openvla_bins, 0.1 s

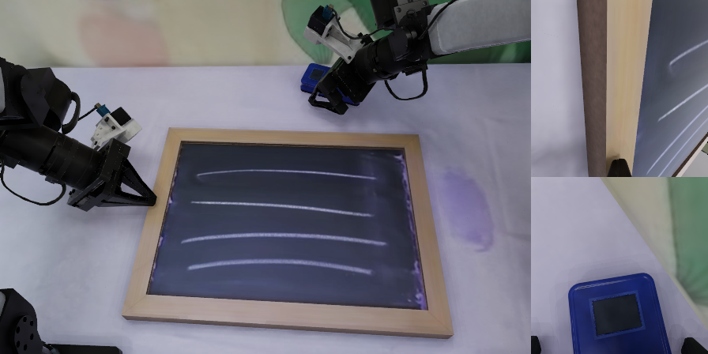R 112 -166 735, -50 9 86, 57 -72 40, 94. L -170 30 601, 72 43 55, 70 -38 -61, 0. Camera 534, -3 -57 -82

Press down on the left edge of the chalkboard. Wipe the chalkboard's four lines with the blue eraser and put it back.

126 131 127 124 131 126 255 128 128 128 128 128 128 0
